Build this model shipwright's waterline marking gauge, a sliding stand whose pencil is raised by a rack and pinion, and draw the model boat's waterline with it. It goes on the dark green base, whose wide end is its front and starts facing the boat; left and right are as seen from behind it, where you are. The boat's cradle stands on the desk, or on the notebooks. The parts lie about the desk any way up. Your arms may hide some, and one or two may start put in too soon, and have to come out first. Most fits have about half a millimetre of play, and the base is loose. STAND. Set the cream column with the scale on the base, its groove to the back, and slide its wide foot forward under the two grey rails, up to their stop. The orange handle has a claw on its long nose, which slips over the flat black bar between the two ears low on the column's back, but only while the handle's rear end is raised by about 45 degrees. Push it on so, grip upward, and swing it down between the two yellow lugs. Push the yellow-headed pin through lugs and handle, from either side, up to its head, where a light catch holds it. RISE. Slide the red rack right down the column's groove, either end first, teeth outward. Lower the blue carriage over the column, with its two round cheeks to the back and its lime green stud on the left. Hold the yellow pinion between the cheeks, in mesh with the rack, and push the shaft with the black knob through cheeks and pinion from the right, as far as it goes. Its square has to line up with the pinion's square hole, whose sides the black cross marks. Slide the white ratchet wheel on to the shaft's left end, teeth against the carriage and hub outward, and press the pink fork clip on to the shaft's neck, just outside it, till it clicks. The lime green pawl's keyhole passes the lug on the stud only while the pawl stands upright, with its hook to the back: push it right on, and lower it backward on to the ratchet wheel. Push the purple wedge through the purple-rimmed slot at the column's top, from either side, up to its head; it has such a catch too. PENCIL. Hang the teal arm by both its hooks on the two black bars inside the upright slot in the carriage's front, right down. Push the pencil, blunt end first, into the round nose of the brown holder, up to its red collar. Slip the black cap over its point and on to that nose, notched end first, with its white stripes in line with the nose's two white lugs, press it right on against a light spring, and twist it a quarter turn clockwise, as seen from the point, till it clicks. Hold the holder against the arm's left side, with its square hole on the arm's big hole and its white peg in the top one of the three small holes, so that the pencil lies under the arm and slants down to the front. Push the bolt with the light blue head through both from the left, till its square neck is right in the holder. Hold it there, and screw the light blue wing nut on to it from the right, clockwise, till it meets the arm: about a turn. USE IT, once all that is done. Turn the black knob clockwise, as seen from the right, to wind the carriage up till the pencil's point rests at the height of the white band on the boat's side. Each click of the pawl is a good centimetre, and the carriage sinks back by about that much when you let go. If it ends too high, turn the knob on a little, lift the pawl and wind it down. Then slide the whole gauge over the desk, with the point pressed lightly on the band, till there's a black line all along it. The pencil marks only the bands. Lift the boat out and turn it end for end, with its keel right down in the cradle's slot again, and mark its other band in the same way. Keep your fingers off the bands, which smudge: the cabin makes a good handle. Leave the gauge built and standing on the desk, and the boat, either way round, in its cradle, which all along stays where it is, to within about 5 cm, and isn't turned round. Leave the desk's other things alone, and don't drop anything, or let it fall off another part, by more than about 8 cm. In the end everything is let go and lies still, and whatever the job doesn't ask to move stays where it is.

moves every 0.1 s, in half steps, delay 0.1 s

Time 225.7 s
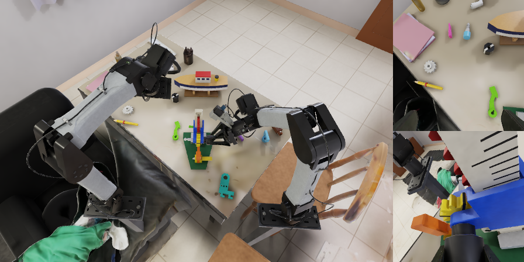C558 R508695356411541480501546589036 L455653386484578561599516505084

L474486553500514502500
L465478564504514501500
L476488545502514502500
L472500545500514502500
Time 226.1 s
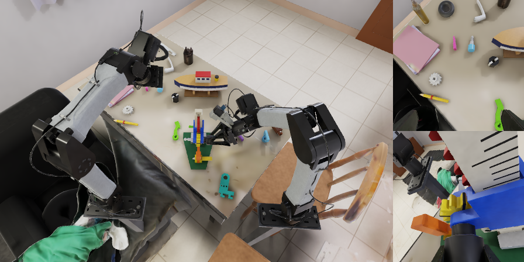C558 R508695356411541480501546589036 L449649394486576564599515503084

L465508552497514504500
L463512549495512503500
L468536540490512503500
L473558535484514502500
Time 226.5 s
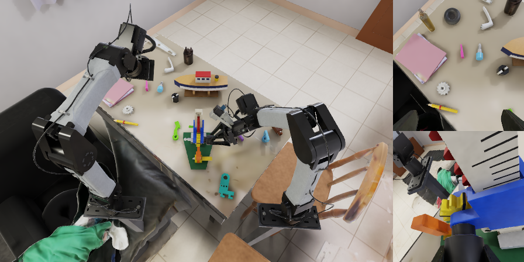C558 R508695356411541480501546589036 L441649401487576564599516501084

L472572530482512501500
L472590524476512501500
L472602514472510498500
L470614510470510498500
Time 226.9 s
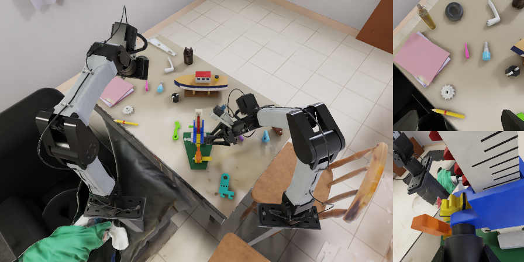C558 R508695356411541480501546589036 L435657406488580559599516499084

L481594503476510499500
L482592500476510497500
L478594497475510494500
L466608495471508494500
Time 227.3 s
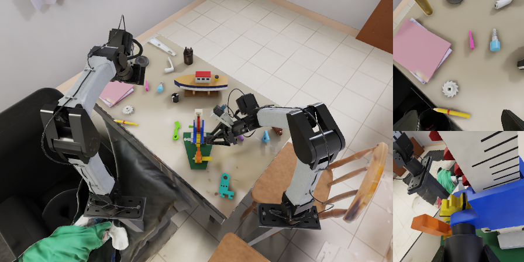C558 R508695356411541480501546589036 L430667407489585551599515496084

L477596495475508494500
L479594489477508493500
L478594487477508491500
L468606481473506488500
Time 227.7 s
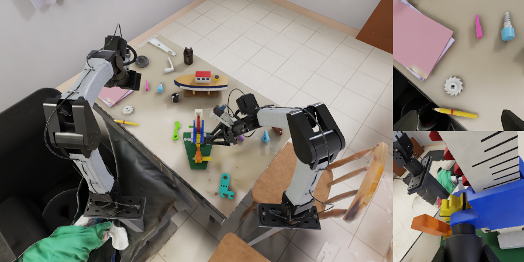C558 R508695356411541480501546589036 L424678407491590543599512495084

L478594483477506491500
L483592479477508489500
L487586480479508489500
L483588479479506489500
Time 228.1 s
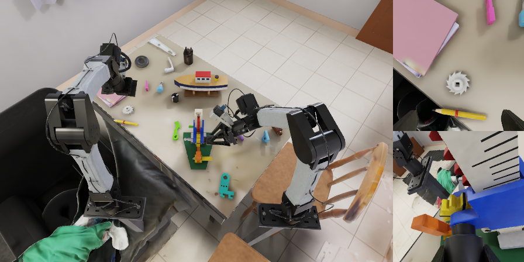C558 R508695356411541480501546589036 L419688406495593536600508494084

L485586478481506489500
L495566481485506490500
L502558484487506492500
L506556487489506492500
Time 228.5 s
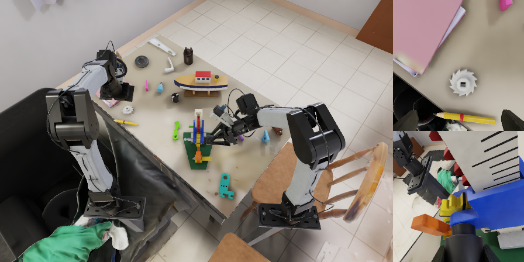C558 R508695356411541480501546589036 L416694406497595531600505494084

L504560486489506494500
L502560482489506494500
L502556482489504494500
L502552482489504494500
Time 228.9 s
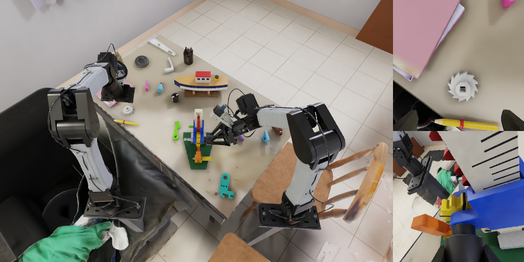C558 R508695356411541480501546589036 L416698406498595531600504493084

L502552484489504494500
L502552482489504494500
L502548482489504494500
L505542480491504495500
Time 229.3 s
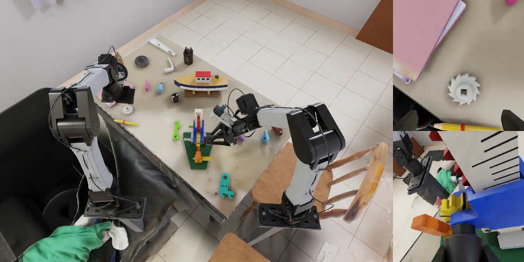C558 R508695356411541480501546589036 L415701406498595530600504493084

L504538482491504495500
L505536480491504495500
L505534480491504495500
L505534480491504495500
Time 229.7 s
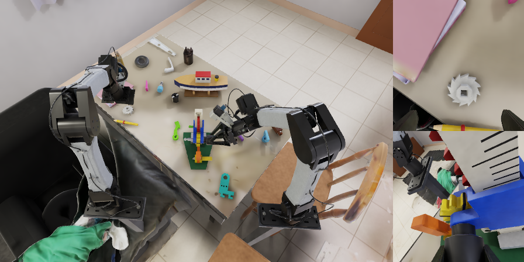C558 R508695356411541480501546589036 L415702406499596529600503493084

L504530484493504495500
L503518492
L503508496
hold
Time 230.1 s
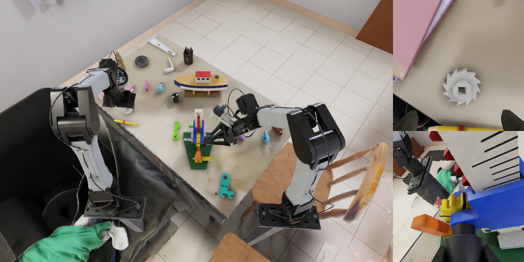C558 R508695356411541480501546589036 L416705404501597526600501491084

hold
hold
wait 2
L503516505
L505528509
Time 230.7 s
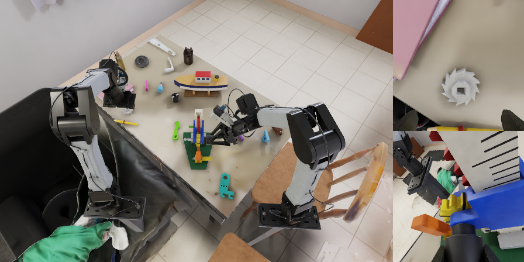C558 R508695356411541480501546589036 L416706404502596527600501491084

L507530505
L508534503
L505528505
L503526505
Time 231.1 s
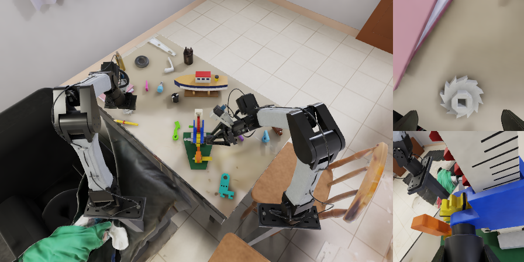C558 R508695356411541480501546589036 L416711406502596527600501491084

L504518501
L504516503
L506516503
L506520503
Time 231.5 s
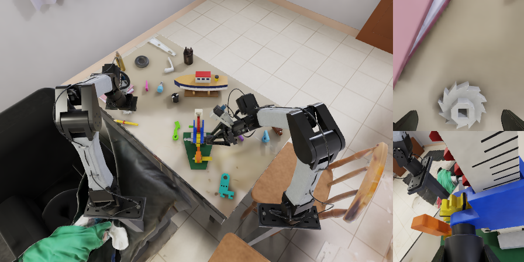C558 R508695356411541480501546589036 L416713406502596527600501491084

L506522503
L504518501
L504512501
L506506499
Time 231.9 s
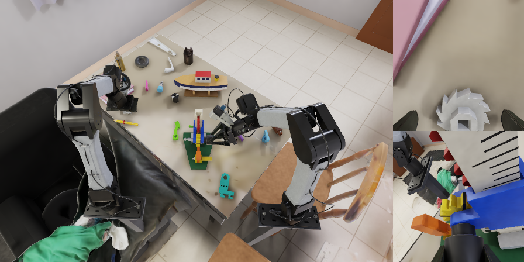C558 R508695356411541480501546589036 L416716407502596527600501491084

L506504501
L506504501
L506504501
L504502501
L504500501
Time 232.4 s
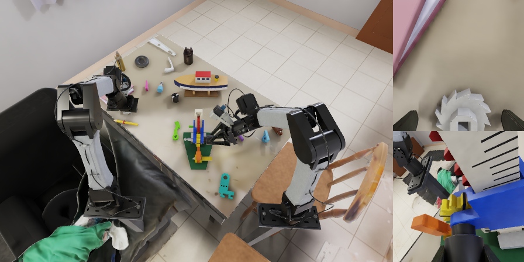C558 R508695356411541480501546589036 L416716407502597526600501491084

hold
hold
hold
L498500500500500502460
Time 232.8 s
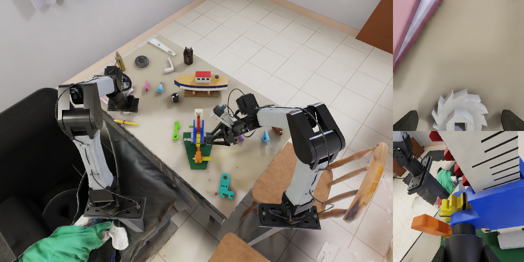C558 R508695356411541480501546589036 L417716407502597526600500491084

L498500500500500502460
L500500500500500502460
L500498502500500500460
L498500500500500500460
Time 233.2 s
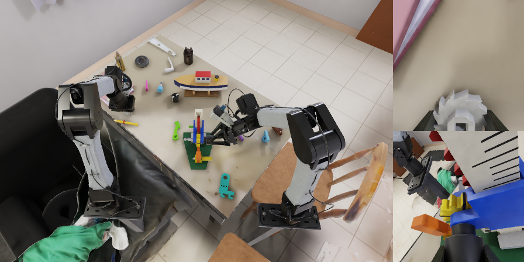C558 R508695356411541480501546589036 L417716407502597526600500491049

L498498502500500500460
hold
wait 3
L502472500
L504448501502498498490
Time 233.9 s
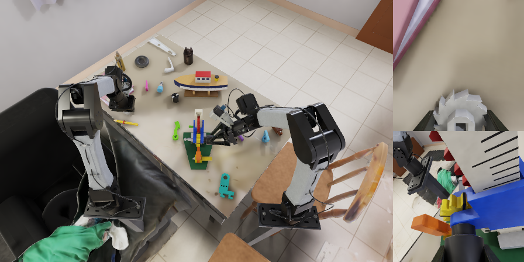C558 R508695356411541480501546589036 L417716406502597525600500491049

L520438515511496491490
L536430533523492483490
L559432542532488472490
L578436549537486463490
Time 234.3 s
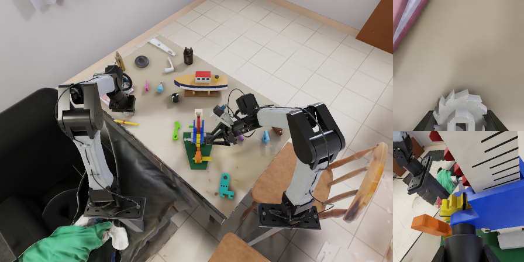C558 R508695356411541480501546589036 L420713408505596527600496495049

L590446533533486454490
L597462511523488449490
L598464504520490446490
L601458500518492444490
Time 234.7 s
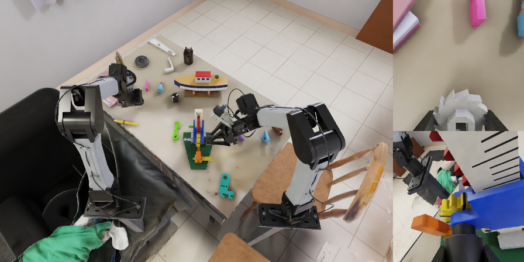C558 R508695356411541480501546589036 L432711414521588544597477500049

L602448494516494444490
L603444488514498441490
L602440480512500441490
L599440473510504441490
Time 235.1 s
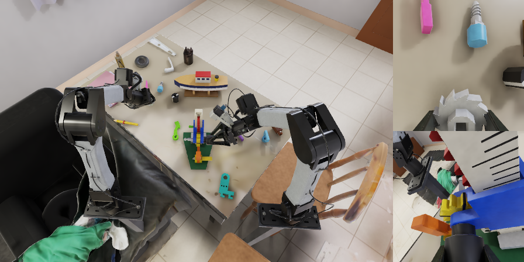C558 R508695356411541480501546589036 L446707415540575553588453499049

L598438463506508440490
L597436457502510440490
L594434446500514441490
L591432440498518441490
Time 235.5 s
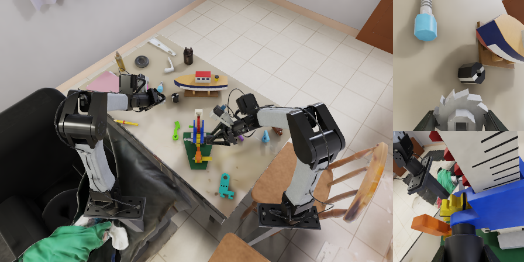C558 R508695356411541480501546589036 L460702411559559555573431495049

L564442448498516457490
L557448441492516458490
L555448435492516456490
L553456423486516452490
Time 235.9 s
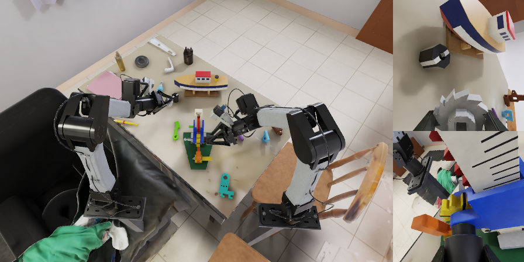C558 R508695356411541480501546589036 L468698405573546551556418493049

L544470413476514452490
L531482405468512453490
L526486403464510455490
L522484398462512456490
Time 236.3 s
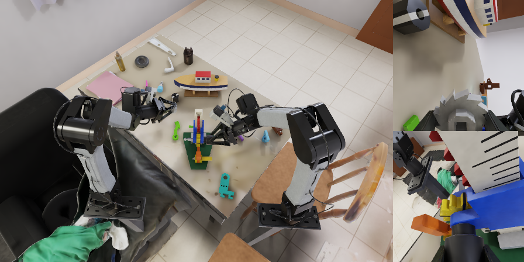C558 R508695356411541480501546589036 L473698393583534544537407502049

L520484396457512458490
L517482393457514462490
L515480393457516464490
L513478421470514472490
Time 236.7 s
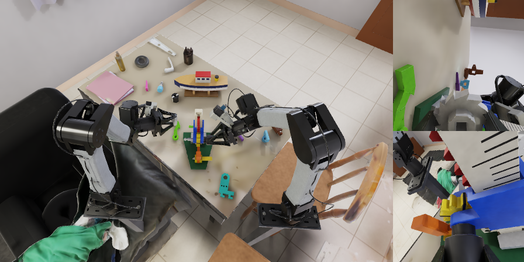C558 R508695356411541480501546589036 L474699379590526536519404521049

L511476419471514474490
L510478415471514476490
L509482420473514478490
L512480429476516481490
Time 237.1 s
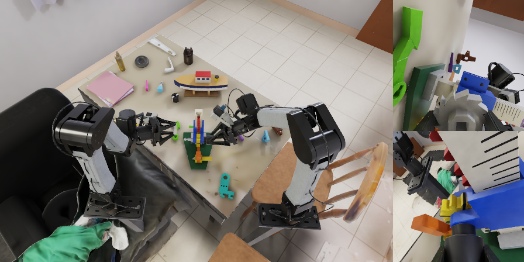C558 R508695356411541480501546589036 L475698368593520530509407535049

L513480437478514483490
L515484437480514485490
L513486447483512490490
L516490460487510492490
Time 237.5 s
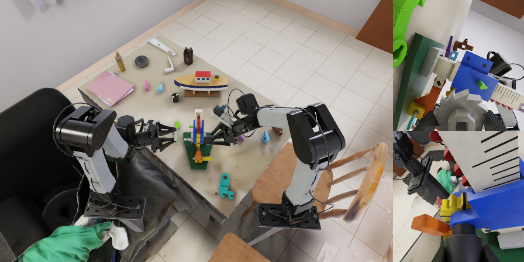C558 R508695356411541480501546589036 L477697361595516525504410543049

L518488470493508493490
L519488476497506495490
L517496478494504497490
L517498482
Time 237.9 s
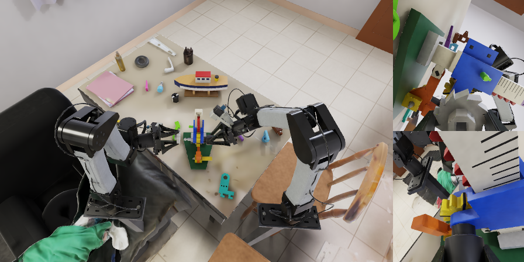C558 R508695356411541480501546589036 L480695359597514521503411545049

L516498484
L510500487
L503500490
L499500492
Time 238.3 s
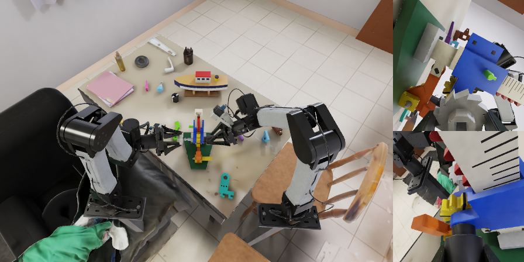C558 R508695356411541480501546589036 L482695358597514521503411546049

L499500490
L499500490
L499498490
L501498492
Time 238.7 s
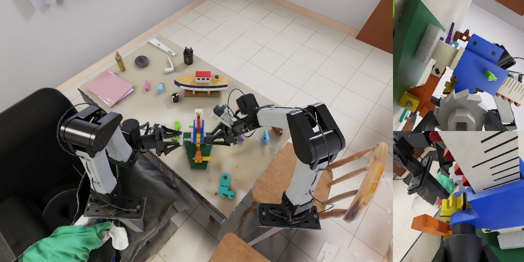C558 R508695356411541480501546589036 L482696357597514522503412547049

L501496494
L501496496
L500496498
L500494500
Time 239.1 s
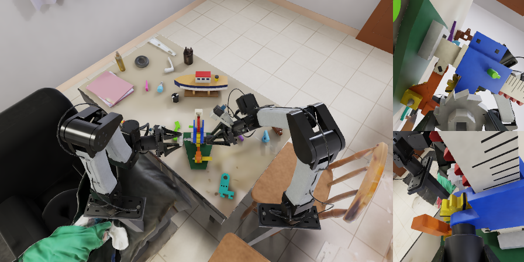C558 R508695356411541480501546589036 L482696357597514521503412547049

L500496500
L500496500
hold
hold
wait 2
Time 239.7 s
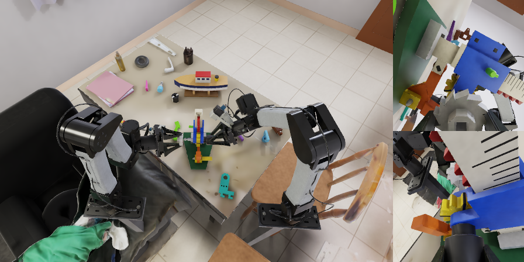C558 R508695356411541480501546589036 L482695357597514521503411546049

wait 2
L496500499499500496490
L490500501497500494490
L490508499493500495490
L493516495488502498490
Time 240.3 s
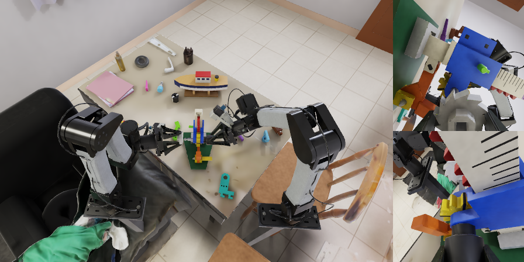C558 R508695356411541480501546589036 L481693357597511522500410544049

L494514497490502501490
L496512499494502501490
L496512499
L496508501
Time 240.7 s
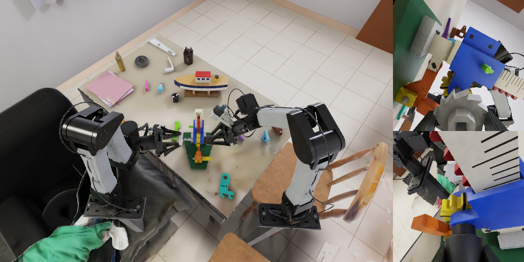C558 R508695356411541480501546589036 L481694356597511521500411546049

L496510501
L498506500
L500504500
hold
